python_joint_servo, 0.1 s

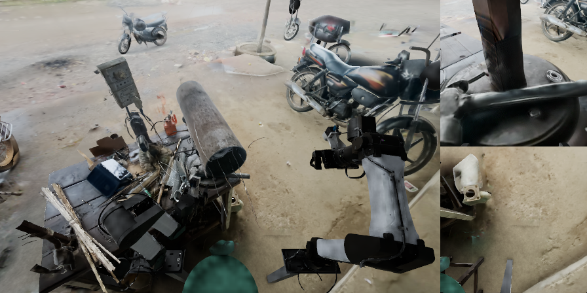R joints -12 77 97 -85 -7 -12, 273 -347 302, 44 3 -90, 3 -100 -2, 95. L joints -40 90 7 68 -23 -6, 297 146 93, 93 -28 -24, -28 -96 -1, 60. Camera -124 41 850, 66 1 -75, 0 -100 -2
right.servo_j([-0.206, 1.339, 1.688, -1.476, -0.115, -0.210])
right.gripper.move(0.095)
left.servo_j([-0.697, 1.579, 0.125, 1.194, -0.399, -0.102])
left.gripper.move(0.060)

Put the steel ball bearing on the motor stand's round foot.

left.servo_j([-0.698, 1.587, 0.125, 1.203, -0.402, -0.103])
